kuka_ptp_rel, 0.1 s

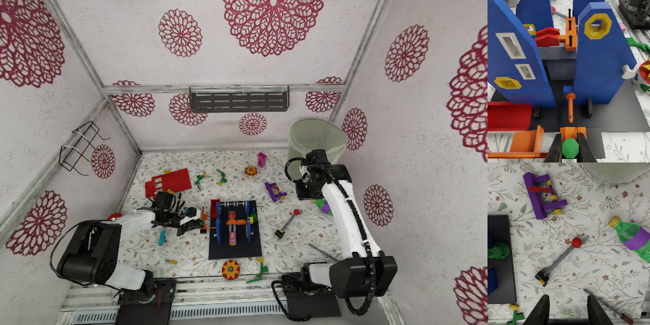R joints 0 76 79 -77 0 1, 270 -303 233, 31 -1 -95, 0 -100 1, 36. L joints -10 88 35 -19 58 70, 227 120 86, 2 -87 -49, -100 0 -3, 12. Camera -116 -46 884, 65 -3 -76, -4 -100 0

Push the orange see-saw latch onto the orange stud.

R: GRIP(36.2)
L: PTP_REL {A1 -0.25, A2 0.56, A3 -0.31, A4 1.24, A5 -0.10, A6 -0.48}
L: GRIP(0.0)
